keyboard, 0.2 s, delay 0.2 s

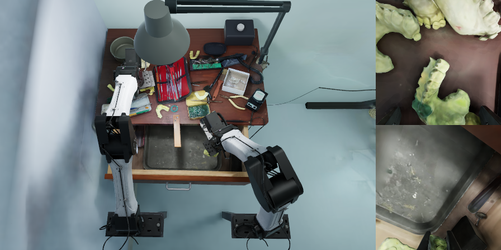R 103 952 237, -4 99 12, 87 -3 49, 18. L -222 899 508, -9 92 38, 97 -1 24, 85. Camera 916, -1 94 33, 100 1 0

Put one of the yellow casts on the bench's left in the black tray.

R> a5 f16 s5 k1 q4 x18
